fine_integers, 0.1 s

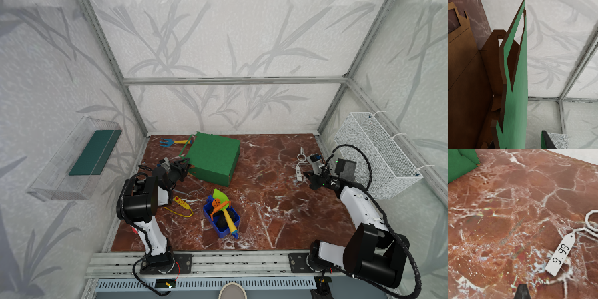R 334 -316 151, 70 37 -62, 47 -88 0, 0. L 426 248 134, 86 -51 -8, 7 -5 100, 31. Camera -133 63 882, 65 0 -76, -1 -100 -1
33420,-31640,15067,-25723,-6378,-12544,0,42579,24806,13351,14905,8432,7842,3111

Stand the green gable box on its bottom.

33411,-31637,15051,-25724,-6374,-12533,0,43117,24824,12457,14867,8879,7646,3059
